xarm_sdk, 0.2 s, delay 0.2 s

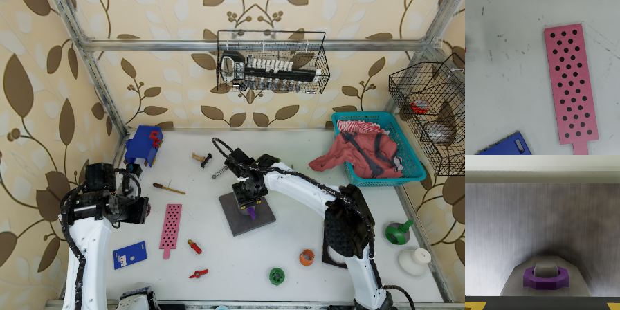R 351 23 85, 25 11 -96, 36 -93 -1, 2. L 239 334 215, 46 -7 -88, -14 -99 0, 55. Camera -120 54 893, 63 2 -78, 1 -100 -2
right.set_servo_cartesian([351.0, 22.7, 85.1, -179.2, -15.5, 20.6])
right.set_gripper_position(20)
left.set_servo_cartesian([239.3, 334.1, 214.7, -180.0, -27.8, -8.1])
left.set_gripper_position(497)

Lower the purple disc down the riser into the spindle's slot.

right.set_servo_cartesian([352.3, 21.6, 85.3, -179.2, -15.4, 20.6])
right.set_gripper_position(156)
left.set_servo_cartesian([239.1, 334.1, 214.6, -180.0, -27.7, -8.1])
left.set_gripper_position(491)
